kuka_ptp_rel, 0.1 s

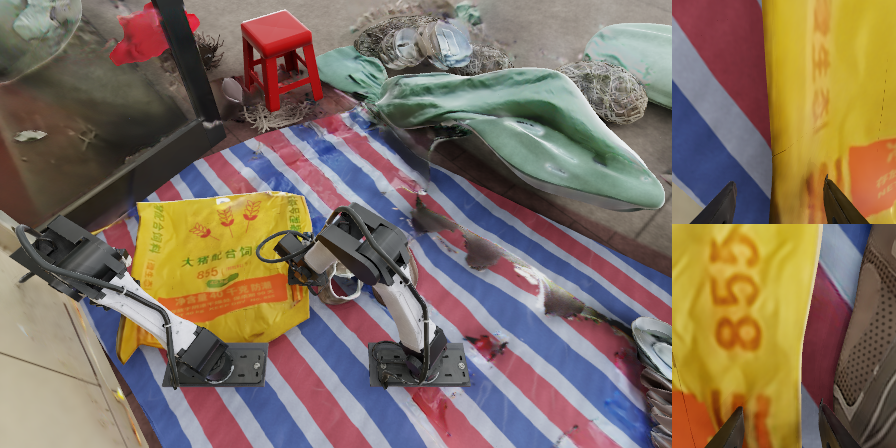R joints 50 124 56 -3 10 48, 273 55 61, 33 14 -93, 4 -99 -14, 46. L joints 61 123 63 -25 10 55, 200 533 78, 20 1 -98, 9 -100 1, 56. Camera -182 -25 1020, 55 -1 -83, 0 -100 1

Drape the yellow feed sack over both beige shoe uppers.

R: PTP_REL {A1 0.04, A2 0.12, A3 -0.18, A4 0.64, A5 0.09, A6 0.04}
R: GRIP(46.3)
L: PTP_REL {A1 -0.02, A2 0.10, A3 -0.45, A4 0.82, A5 -0.06, A6 -0.16}
